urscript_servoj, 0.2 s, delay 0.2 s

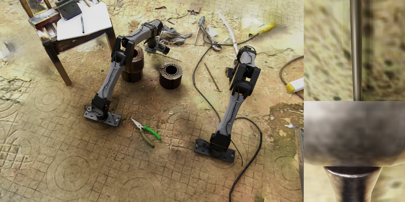R joints -3 135 111 -65 0 -10, 457 -334 14, 0 1 -100, 11 -99 -1, 25. L joints -13 145 129 -58 -1 82, 539 193 21, 25 -3 -97, -96 8 -25, 7. Camera -460 -131 1135, 49 16 -86, 32 -95 0
servoj([-0.0607, 2.3621, 1.9448, -1.1382, -0.0006, -0.1744]) # right
rq_move(187) # right
servoj([-0.2231, 2.5387, 2.2522, -1.0189, -0.0225, 1.4248]) # left
rq_move(235) # left

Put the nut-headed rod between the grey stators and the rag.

servoj([-0.0576, 2.3684, 1.9399, -1.1432, 0.0168, -0.1635]) # right
rq_move(255) # right
servoj([-0.2176, 2.5452, 2.2147, -1.0117, -0.0225, 1.4402]) # left
rq_move(255) # left
